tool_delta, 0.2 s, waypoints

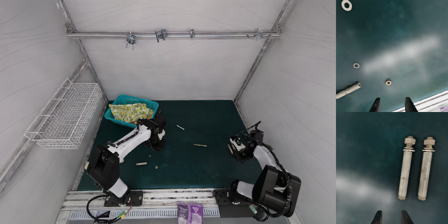R 430 830 350, -8 95 29, 95 -1 30, 22. L -52 763 354, 15 99 -1, 93 -15 -33, 27. Camera 882, 0 76 65, 100 -1 0

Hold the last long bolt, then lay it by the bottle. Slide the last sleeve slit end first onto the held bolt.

R524477502508498476501 L493489505502501469501
